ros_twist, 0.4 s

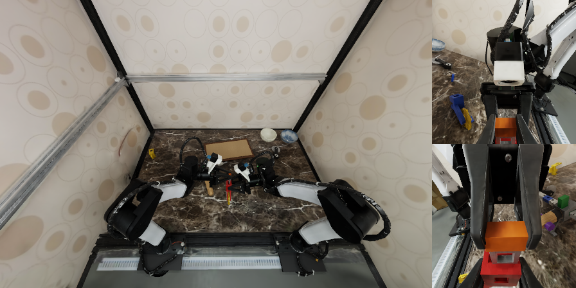R 224 -8 145, -8 97 -24, 93 -1 -36, 34. L 248 3 198, -2 -100 -5, -94 0 35, 23. Camera -55 64 799, 63 -1 -77, -1 -100 0

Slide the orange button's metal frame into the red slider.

right_twist: {linear: {x: 0.001, y: -0.001, z: 0.000}, angular: {x: 0.00, y: 0.01, z: 0.00}}
right_gripper: {position: 0.000}
left_twist: {linear: {x: -0.005, y: 0.000, z: 0.003}, angular: {x: -0.01, y: 0.01, z: -0.03}}
left_gripper: {position: 0.000}
